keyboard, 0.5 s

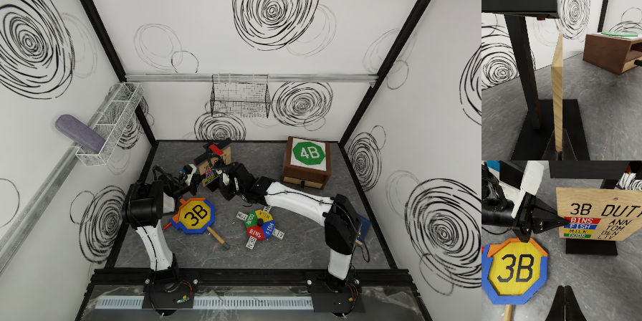R -70 711 461, -56 64 52, 68 0 73, 0. L -174 791 560, 73 11 67, 68 0 -74, 4. Camera 894, 1 77 64, 100 -1 0

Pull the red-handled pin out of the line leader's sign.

R> a30 f72 s94 k4 l4 L> d31 r24 s57 i7 e6 j4 x4
